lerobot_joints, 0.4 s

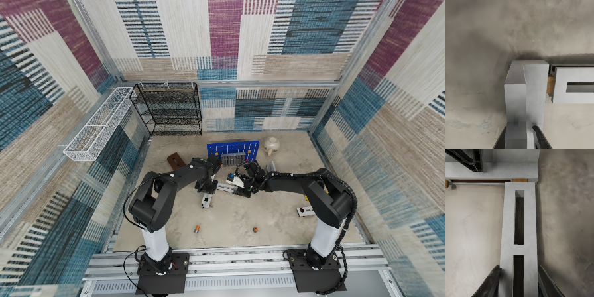R joints 34 109 57 -6 -24 -34, 309 -11 17, 15 61 -78, 96 -26 -2, 36. L joints -30 109 72 -52 0 -14, 296 134 29, 1 -1 -100, -28 -96 0, 26. Camera -46 56 799, 63 -1 -77, -3 -100 -1
{"right_j1.pos": 34.1, "right_j2.pos": 109.1, "right_j3.pos": 56.5, "right_j4.pos": -6.0, "right_j5.pos": -24.1, "right_j6.pos": -33.5, "right_grip.pos": 39, "left_j1.pos": -29.7, "left_j2.pos": 109.1, "left_j3.pos": 71.8, "left_j4.pos": -51.7, "left_j5.pos": -0.3, "left_j6.pos": -14.0, "left_grip.pos": 28}

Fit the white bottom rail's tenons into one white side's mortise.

{"right_j1.pos": 35.1, "right_j2.pos": 110.1, "right_j3.pos": 58.1, "right_j4.pos": -6.0, "right_j5.pos": -23.2, "right_j6.pos": -32.5, "right_grip.pos": 36, "left_j1.pos": -29.6, "left_j2.pos": 110.0, "left_j3.pos": 71.3, "left_j4.pos": -51.0, "left_j5.pos": -0.6, "left_j6.pos": -13.9, "left_grip.pos": 28}
